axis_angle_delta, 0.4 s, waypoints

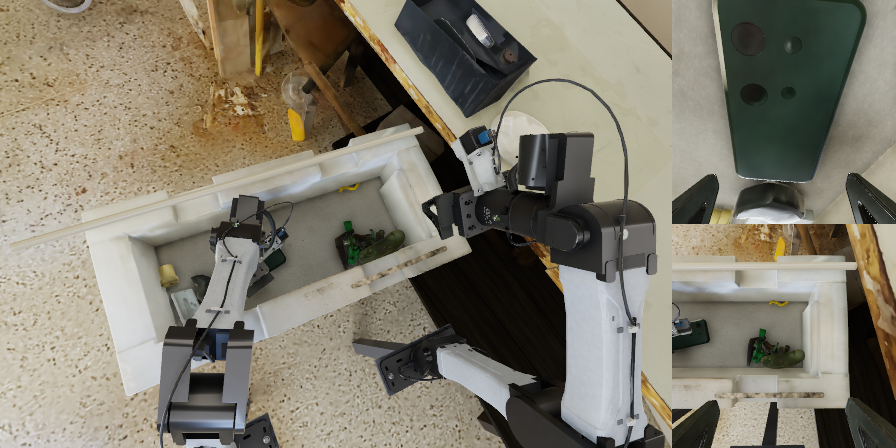R 279 -277 504, 48 0 -88, 0 -100 0, 92. L 346 81 176, -1 9 -100, -95 -31 -2, 92. Camera 203 69 993, 20 -28 -94, -38 -91 19

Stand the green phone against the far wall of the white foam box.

left position: 0.9 -1.1 -0.8; rotation: 0.25 -0.11 -0.96 4.9
